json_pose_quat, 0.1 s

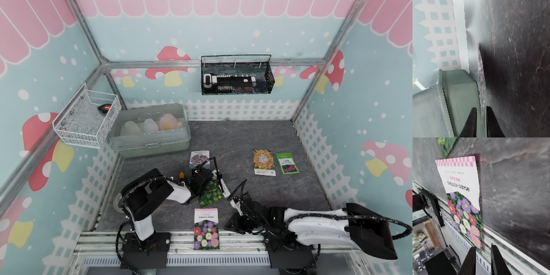R 49 -46 41, -5 71 -70, -3 -70 -71, 17. L 338 86 63, 90 0 -43, -43 1 -90, 12. Camera -123 55 881, 63 -1 -78, -1 -100 1
{"right": {"position": [0.049, -0.046, 0.041], "rotation": [0.387, -0.922, 0.002, 0.030], "gripper": 0.017}, "left": {"position": [0.338, 0.086, 0.063], "rotation": [0.381, -0.593, 0.601, -0.377], "gripper": 0.012}}

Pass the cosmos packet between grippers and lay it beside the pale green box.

{"right": {"position": [0.053, -0.041, 0.046], "rotation": [0.398, -0.917, -0.004, 0.012], "gripper": 0.018}, "left": {"position": [0.329, 0.085, 0.041], "rotation": [0.361, -0.609, 0.611, -0.354], "gripper": 0.018}}
